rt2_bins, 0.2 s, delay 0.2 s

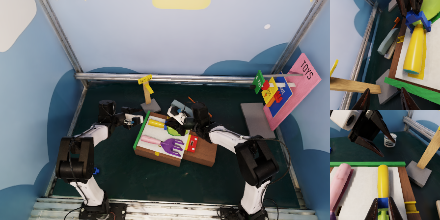R 382 34 141, 24 90 -37, 97 -25 1, 13. L 427 173 136, 49 -80 -35, -69 -11 -72, 45. Camera -100 17 963, 56 4 -83, 4 -100 -1

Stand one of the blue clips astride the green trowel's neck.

0 128 130 129 129 127 129 255 128 128 128 128 128 128 137
